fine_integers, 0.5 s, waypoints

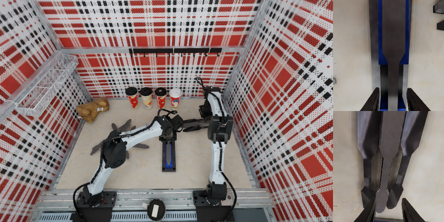R 464 -329 87, -4 2 -100, -97 -24 4, 37. L 318 -80 85, 30 -6 -95, -2 -100 6, 38. Camera -131 -67 883, 64 0 -76, -1 -100 -1
46431,-32894,8743,24639,-19264,-720,3730,31780,-7973,8485,30448,-148,4672,3812

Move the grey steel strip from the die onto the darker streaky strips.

42619,-26652,13217,27879,-14213,-413,3810,30942,-3107,13555,30398,-963,4830,2770
